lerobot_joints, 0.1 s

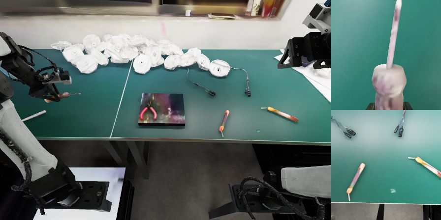R joints -13 76 98 -84 -6 -11, 271 -355 306, 49 -1 -87, -1 -100 0, 94. L joints 32 117 99 -74 13 100, 349 478 92, 10 -21 -97, -93 -37 -1, 25. Camera -88 3 547, 63 2 -78, 2 -100 -1
{"right_j1.pos": -13.0, "right_j2.pos": 75.6, "right_j3.pos": 98.0, "right_j4.pos": -83.8, "right_j5.pos": -5.8, "right_j6.pos": -11.1, "right_grip.pos": 100, "left_j1.pos": 31.5, "left_j2.pos": 117.2, "left_j3.pos": 99.2, "left_j4.pos": -73.7, "left_j5.pos": 13.3, "left_j6.pos": 99.8, "left_grip.pos": 26}

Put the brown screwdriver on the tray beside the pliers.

{"right_j1.pos": -13.0, "right_j2.pos": 75.6, "right_j3.pos": 98.0, "right_j4.pos": -83.8, "right_j5.pos": -5.8, "right_j6.pos": -11.1, "right_grip.pos": 100, "left_j1.pos": 19.5, "left_j2.pos": 103.6, "left_j3.pos": 83.5, "left_j4.pos": -66.3, "left_j5.pos": 13.8, "left_j6.pos": 72.1, "left_grip.pos": 0}
